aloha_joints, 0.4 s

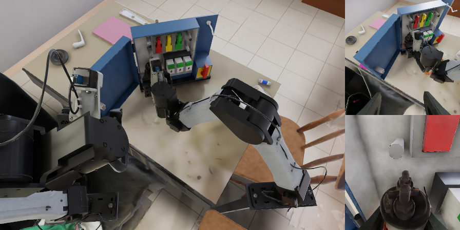R joints 52 136 75 55 40 5, 442 81 93, 98 20 -8, 20 -98 -1, 50. L joints -78 54 73 -80 -49 -54, 161 175 303, 81 -15 -57, -17 -98 1, 60. Camera -60 53 693, 46 -5 -88, -6 -100 2
[-1.359, 0.942, 1.272, -1.390, -0.861, -0.945, 0.65, 0.912, 2.367, 1.301, 0.956, 0.704, 0.083, 0.54]

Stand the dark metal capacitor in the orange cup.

[-1.359, 0.942, 1.272, -1.390, -0.861, -0.945, 0.65, 0.907, 2.343, 1.339, 0.791, 0.711, 0.141, 0.41]
